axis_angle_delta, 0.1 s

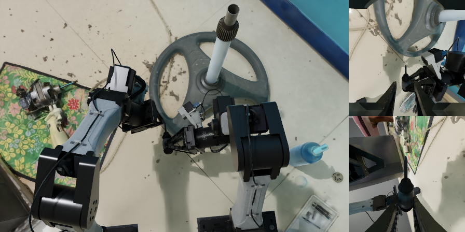R 248 -25 170, -6 94 -33, -9 -33 -94, 26. L 310 11 210, -6 -50 -87, 8 -87 49, 37. Camera 107 -25 1145, 23 -2 -97, -9 -100 0

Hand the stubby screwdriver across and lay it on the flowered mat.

right position: 0.0 0.0 0.1; rotation: -0.08 -0.99 0.08 0.7; gripper: 0.0
left position: -0.1 -0.1 -0.3; rotation: 0.83 -0.29 -0.47 0.2; gripper: 3.6
